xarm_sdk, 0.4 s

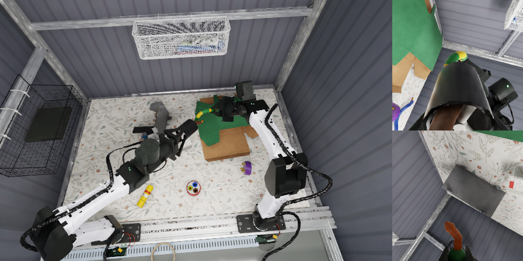R 437 -137 233, 43 67 -61, -85 7 -52, 15. L 304 -2 273, 72 -65 -24, 29 -3 96, 57. Camera -87 -37 962, 51 -2 -86, -7 -100 -1
right.set_servo_cartesian([437.4, -137.3, 233.0, -139.2, 36.8, -67.4])
right.set_gripper_position(133)
left.set_servo_cartesian([303.7, -1.9, 272.6, 103.9, 9.7, 50.5])
left.set_gripper_position(523)

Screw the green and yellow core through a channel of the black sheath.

right.set_servo_cartesian([435.7, -133.4, 232.8, -139.8, 37.6, -66.8])
right.set_gripper_position(0)
left.set_servo_cartesian([303.5, -3.2, 276.0, 103.4, 8.9, 49.8])
left.set_gripper_position(152)
